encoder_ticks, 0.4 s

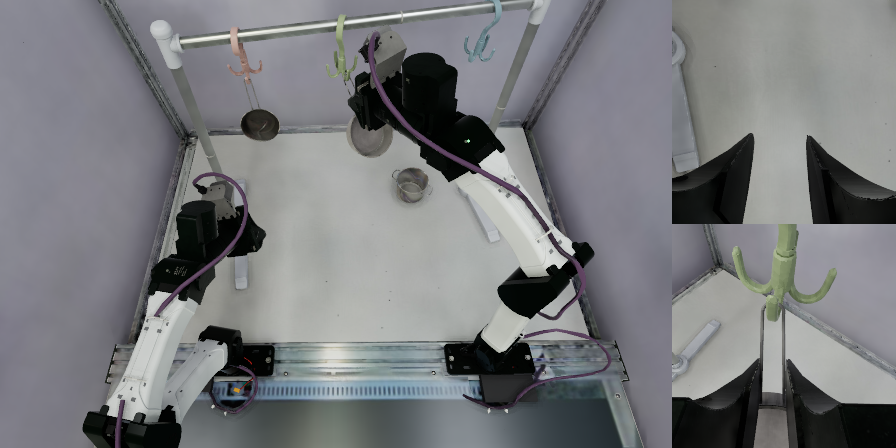R joints 41 97 123 -34 5 -2, 386 -2 471, 79 58 -17, 60 -80 2, 17. L joints -10 43 47 -38 6 -19, 242 232 219, 78 -26 -57, -7 -94 34, 38. Camera -164 15 973, 49 4 -87, 0 -100 -4
2509,3154,3442,1660,2099,2029,17,1929,2540,2583,1617,2118,1832,38

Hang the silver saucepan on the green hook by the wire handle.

2508,3130,3376,1779,2098,2020,0,1929,2540,2583,1617,2118,1832,38
